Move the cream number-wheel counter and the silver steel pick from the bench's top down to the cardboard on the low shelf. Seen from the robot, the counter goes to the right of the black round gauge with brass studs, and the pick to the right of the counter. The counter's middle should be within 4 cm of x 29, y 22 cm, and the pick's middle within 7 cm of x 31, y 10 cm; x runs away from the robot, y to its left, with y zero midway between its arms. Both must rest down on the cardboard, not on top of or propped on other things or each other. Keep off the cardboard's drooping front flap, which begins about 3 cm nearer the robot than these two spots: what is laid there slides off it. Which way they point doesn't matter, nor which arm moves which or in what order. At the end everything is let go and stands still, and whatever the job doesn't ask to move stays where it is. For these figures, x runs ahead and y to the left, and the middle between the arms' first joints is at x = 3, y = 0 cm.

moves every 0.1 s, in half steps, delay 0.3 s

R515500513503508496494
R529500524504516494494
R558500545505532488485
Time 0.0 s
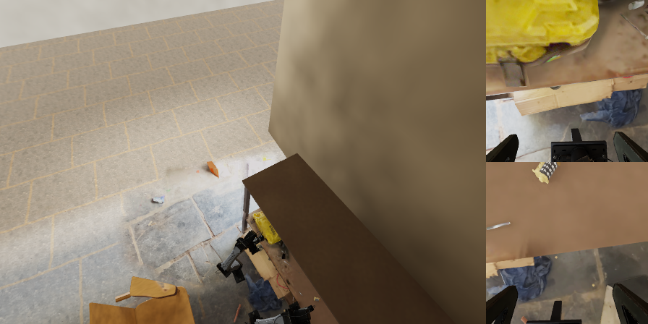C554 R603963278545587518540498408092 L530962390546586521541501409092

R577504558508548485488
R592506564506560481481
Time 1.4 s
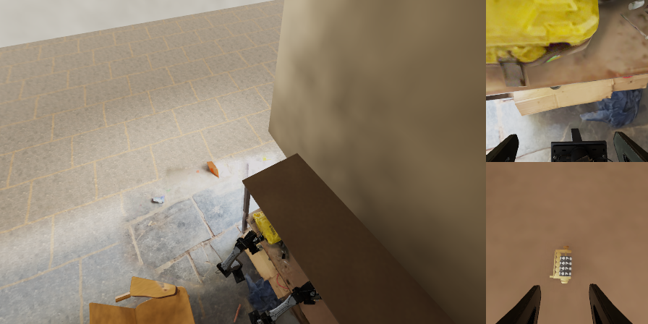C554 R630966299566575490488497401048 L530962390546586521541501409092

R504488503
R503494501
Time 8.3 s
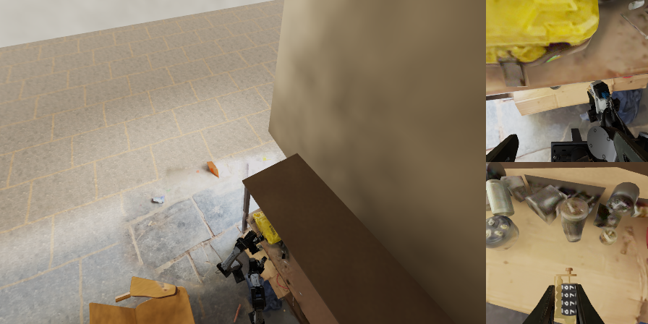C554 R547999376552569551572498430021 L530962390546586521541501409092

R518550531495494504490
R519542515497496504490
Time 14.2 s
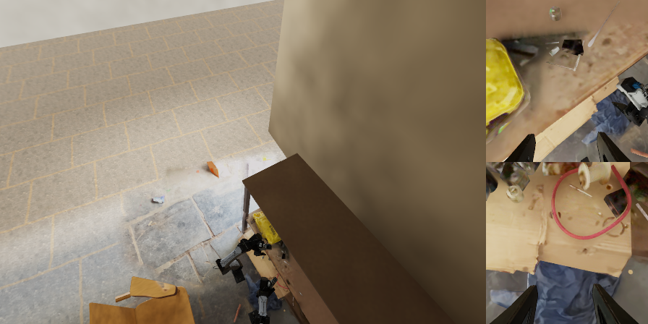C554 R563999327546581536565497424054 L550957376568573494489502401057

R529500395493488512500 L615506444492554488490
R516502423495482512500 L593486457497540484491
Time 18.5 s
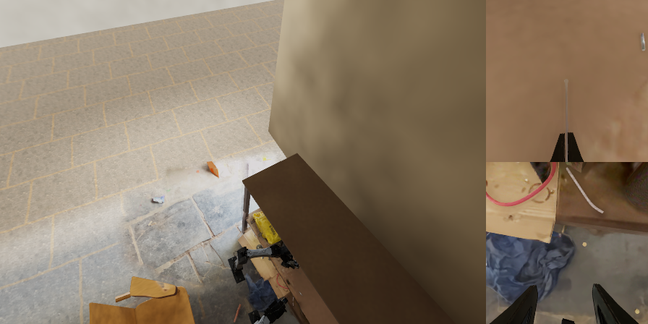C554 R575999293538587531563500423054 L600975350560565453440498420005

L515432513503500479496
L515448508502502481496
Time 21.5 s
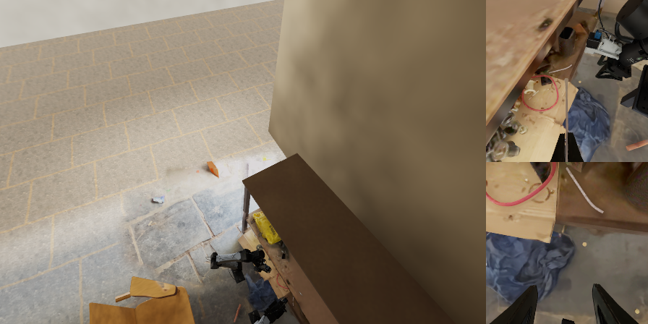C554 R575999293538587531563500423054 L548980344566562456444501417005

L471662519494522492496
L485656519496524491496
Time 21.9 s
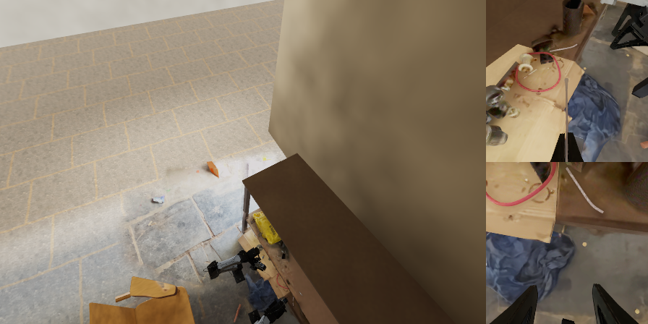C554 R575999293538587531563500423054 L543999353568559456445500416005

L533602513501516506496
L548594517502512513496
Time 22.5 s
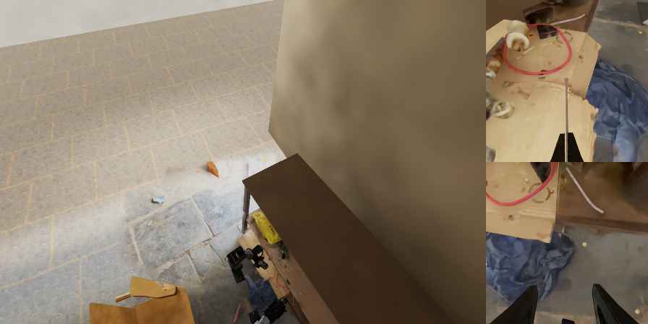C554 R575999293538587531563500423054 L553999361562559448436500423005

L510546502500498513496
L504538498498498510496
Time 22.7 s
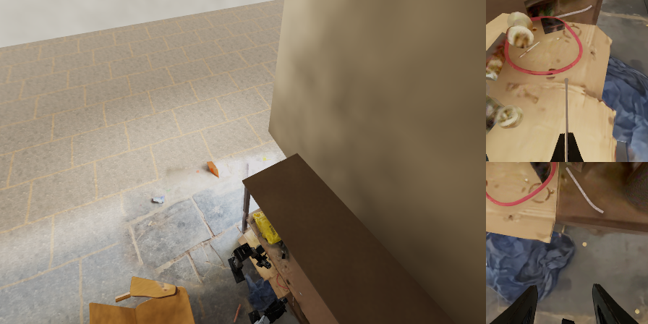C554 R575999293538587531563500423054 L559999364561561449434502424005

L498524496499498507496
L495516494499498507496
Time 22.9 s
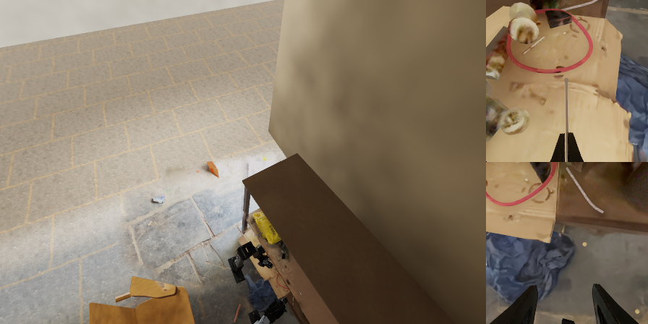C554 R575999293538587531563500423054 L562999365560562449435501424005

L494510492499498507496
L494510492499498507496
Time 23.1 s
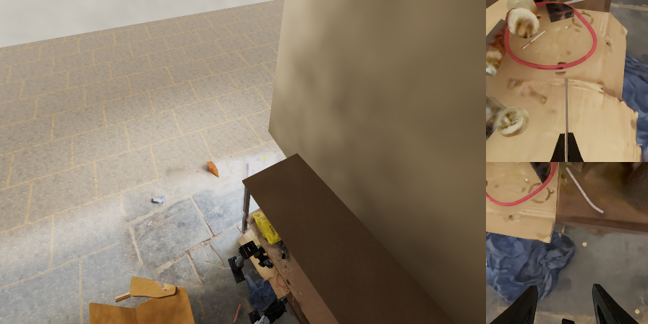C554 R575999293538587531563500423054 L562999366559563450435501424005

L492510493499498507496
L491510491499498507496
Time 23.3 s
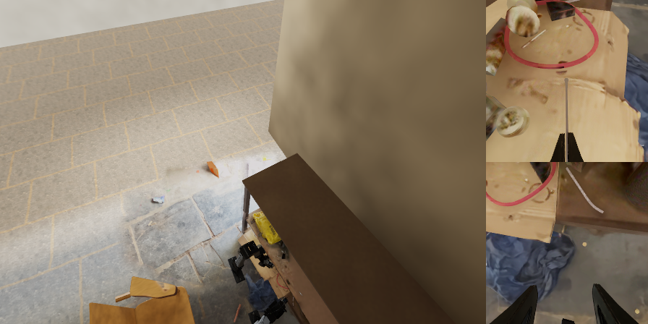C554 R575999293538587531563500423054 L563999366559563450435501424005

L492510493499500507496
L492508493498500505496
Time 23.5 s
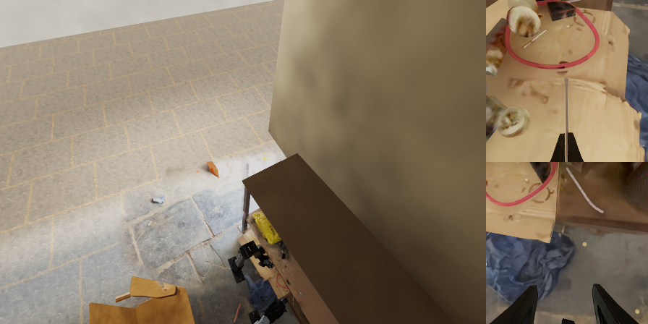C554 R575999293538587531563500423054 L563999366559563450435501424005

L491506495
L494504496
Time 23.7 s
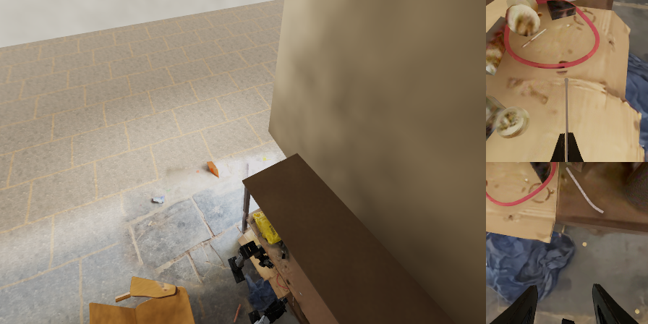C554 R575999293538587531563500423054 L563999366559564450435501424005

L494502496
L494502496
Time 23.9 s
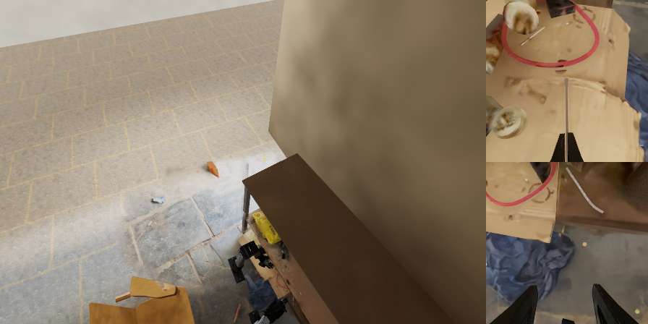C554 R575999293538587531563500423054 L563999365558564450435500424005

L494502496
L496502497
L496502497
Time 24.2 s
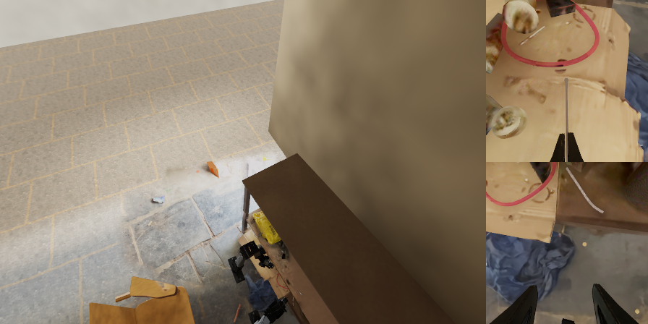C554 R575999293538587531563500423054 L563999365558564450435500424005

L496502497
L496502497
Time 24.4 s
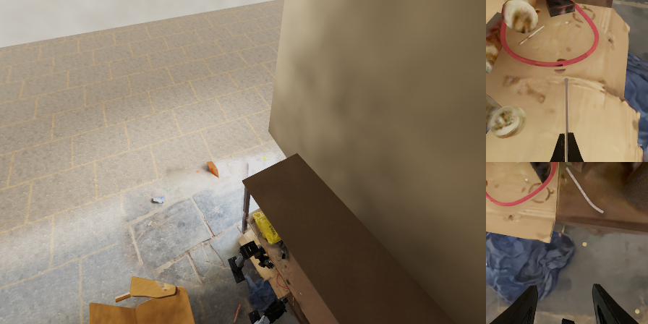C554 R575999293538587531563500423054 L562999365558564450435499424005

hold
hold
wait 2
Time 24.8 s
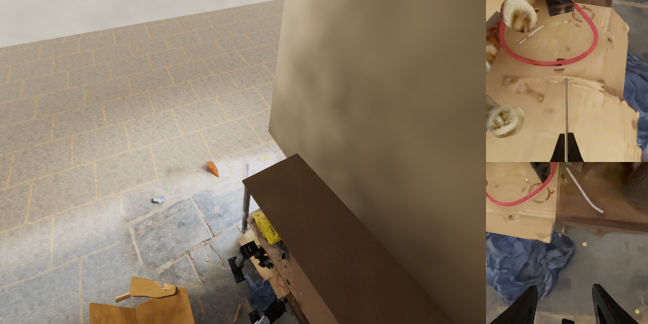C554 R575999293538587531563500423054 L562999365558564450435499424005

L500498500500500500524
L500498500500500500524
L500488500500500500524
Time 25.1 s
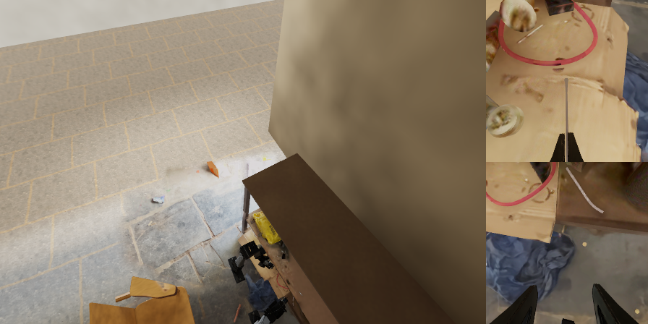C554 R575999293538587531563500423054 L562999365558564450435499424005

L501476502500500500509
L498460510503500496514
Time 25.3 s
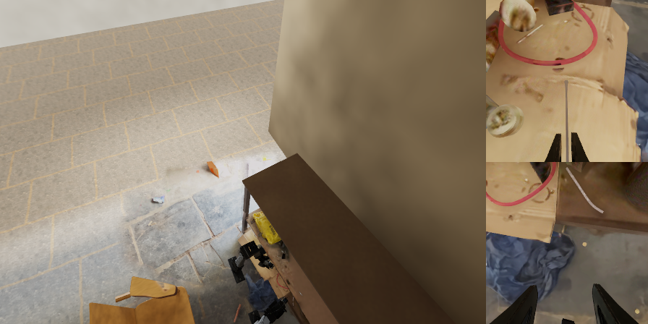C554 R575999293538587531563500423054 L562999365558564450435499424019

L502446521505500491510
L496440529504500485513
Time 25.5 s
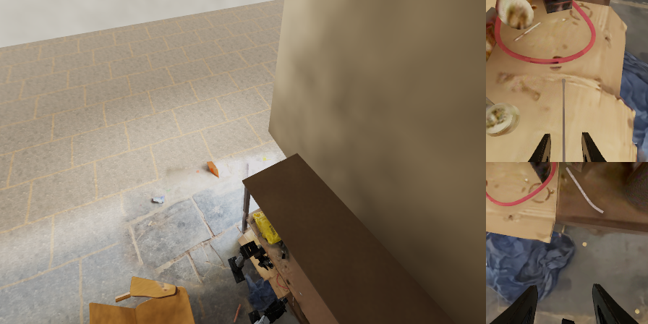C554 R575999293538587531563500423054 L561999364556565449435496424033

L491438536503500479509
L481436534498502470508
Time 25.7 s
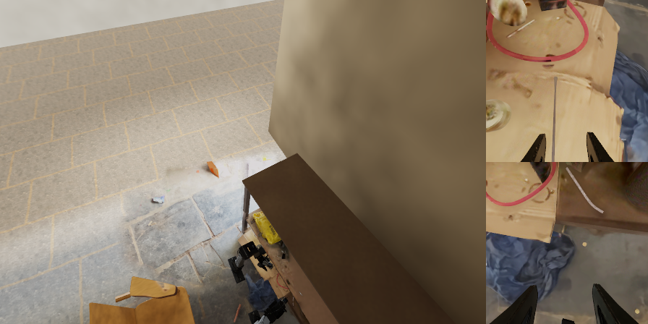C554 R575999293538587531563500423054 L558999363554566448435492424043

L470438526493504463500
L469444518492506461505
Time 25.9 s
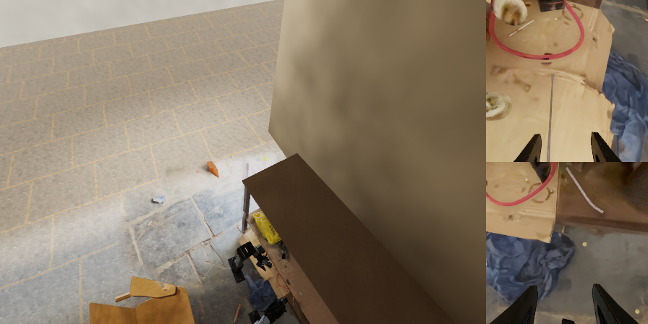C554 R575999293538587531563500423054 L556999364553566448437490423051

L469450510494508461500
L488460508501508466500
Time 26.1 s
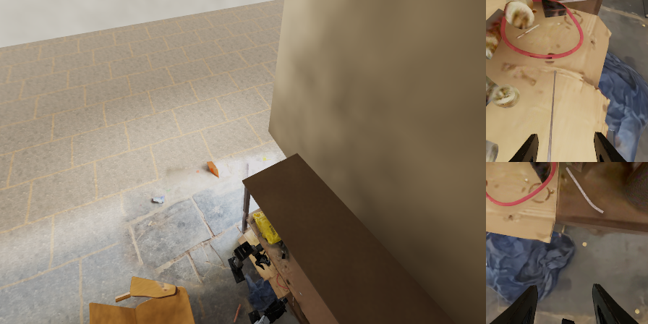C554 R575999293538587531563500423054 L553999367557563447438490422056

L502470508507506472500
L507478505507504479500
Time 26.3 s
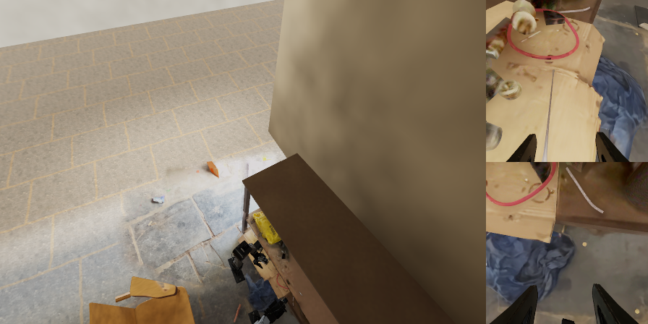C554 R575999293538587531563500423054 L549999368560558444438489422059

L505480506504502485500
L505482506503500488500
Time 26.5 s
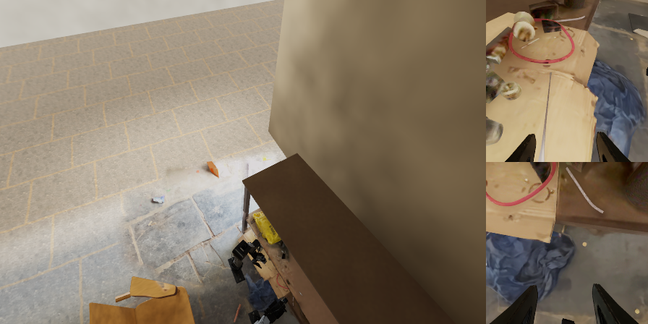C554 R575999293538587531563500423054 L548999368562553443436492423060

L506484508504500489500
L508486507505500491500
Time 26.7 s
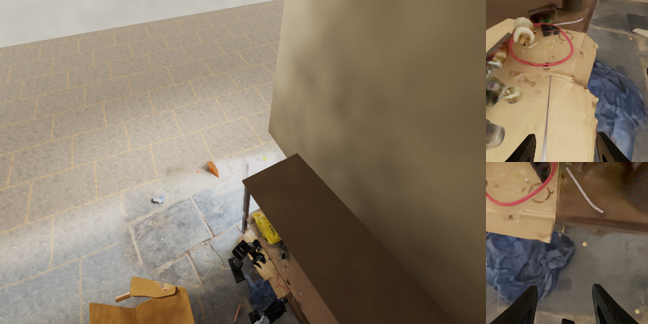C554 R575999293538587531563500423054 L548999368563552442435494424060

L505492506502500495500
L504494505
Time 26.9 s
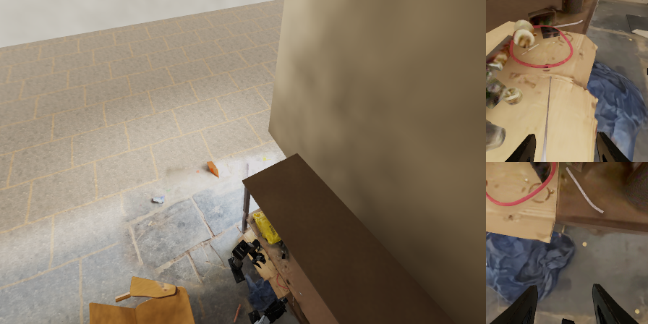C554 R575999293538587531563500423054 L548999368564551442435496424060

L502498504
L502498504
